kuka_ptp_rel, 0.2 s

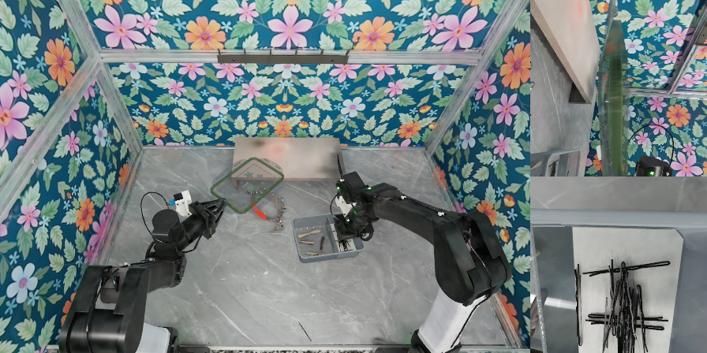R joints 21 104 70 -46 0 13, 331 -172 56, 13 5 -99, 17 -99 -3, 1. L joints -3 82 21 56 36 -88, 358 186 183, 77 -63 -10, 9 -6 99, 11. Camera -117 69 886, 63 0 -78, 0 -100 0

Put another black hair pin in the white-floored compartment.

R: PTP_REL {A1 -0.01, A2 -0.21, A3 -0.08, A4 0.06, A5 -0.10, A6 -0.13}
R: GRIP(14.5)
L: GRIP(0.0)
